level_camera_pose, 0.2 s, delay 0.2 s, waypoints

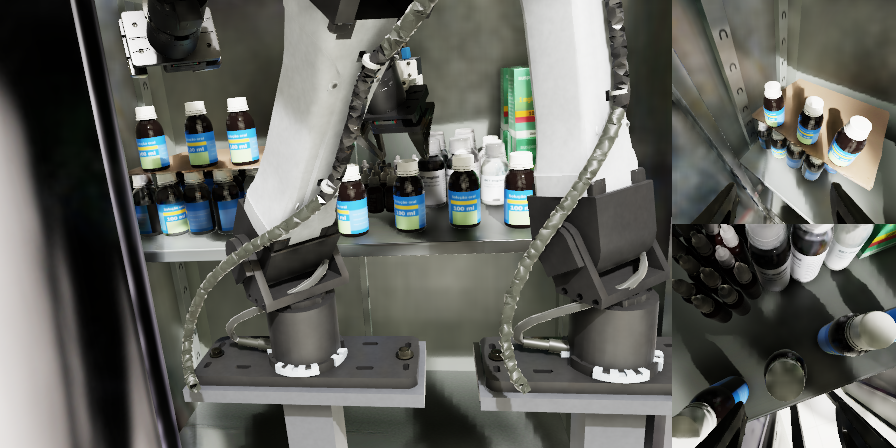R 83 125 743, 27 85 45, 87 -1 -49, 64. L -218 -21 713, -39 36 85, 91 -1 42, 64. Camera 248, -3 29 96, 100 10 0
R521531436527585545587499451064 L446495428461536585591499542064

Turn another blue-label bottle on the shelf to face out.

R521533439526585545587499451065 L446495428461536585591499543065
